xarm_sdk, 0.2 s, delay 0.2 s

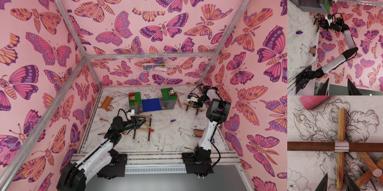R 434 -420 39, 11 22 -97, 88 -47 -1, 28. L 201 71 237, 37 -93 -6, 11 -2 99, 28. Camera -121 73 886, 64 0 -77, -2 -100 -1
right.set_servo_cartesian([434.5, -420.0, 38.6, -179.3, -14.3, 61.9])
right.set_gripper_position(262)
left.set_servo_cartesian([201.1, 70.7, 236.7, 93.2, 5.3, 21.8])
left.set_gripper_position(255)

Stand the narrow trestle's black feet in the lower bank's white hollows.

right.set_servo_cartesian([438.9, -421.8, 19.2, -179.9, -13.1, 60.9])
right.set_gripper_position(274)
left.set_servo_cartesian([201.2, 70.6, 236.4, 93.3, 5.4, 21.8])
left.set_gripper_position(261)
